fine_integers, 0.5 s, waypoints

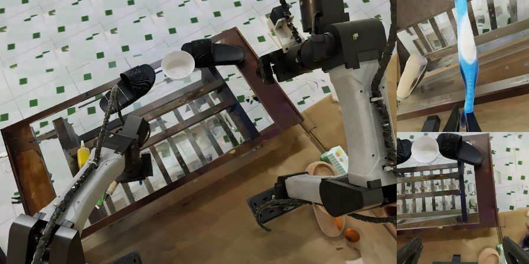R 278 -323 317, 46 1 -89, 0 -100 -1, 93. L 231 94 67, -4 2 -100, -24 -97 -1, 9. Camera 11 -1 860, 32 -14 -94, -40 -92 0
27776,-32306,31682,-30383,90,-7453,9320,23092,9422,6662,-30990,3763,673,927

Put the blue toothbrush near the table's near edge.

27773,-32300,31683,-30380,89,-7451,9320,23416,7347,1647,-31375,559,397,0
